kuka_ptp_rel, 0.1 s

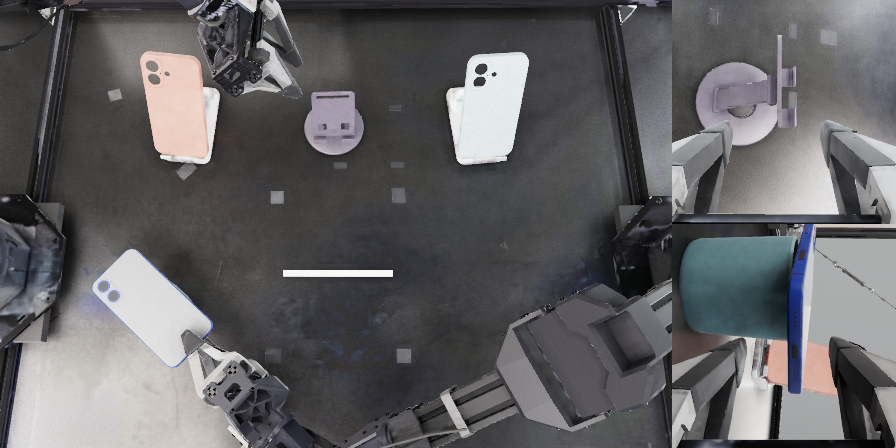R joints 26 57 -22 -98 71 34, -97 167 73, 67 73 -9, 5 9 100, 45. L joints 45 12 17 -52 52 67, 223 53 141, -23 -66 -71, -95 -2 32, 49. Camera -160 -7 805, 28 1 -96, 0 -100 -1

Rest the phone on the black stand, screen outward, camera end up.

R: PTP_REL {A1 -0.26, A2 0.42, A3 -0.63, A4 -0.30, A5 -0.16, A6 -0.11}
R: GRIP(44.6)
L: GRIP(50.1)
